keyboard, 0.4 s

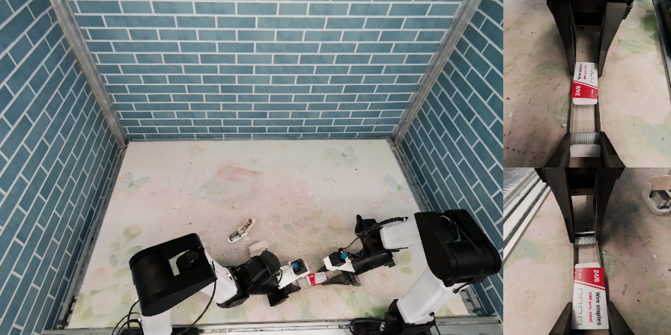R 229 867 308, -83 53 -18, -20 1 98, 31. L 140 863 286, 79 58 19, 25 -2 -97, 27. Camera 880, 1 77 64, 100 -2 0

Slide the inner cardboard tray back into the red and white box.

R> x2 L> d10 f1 w2 e3 x2
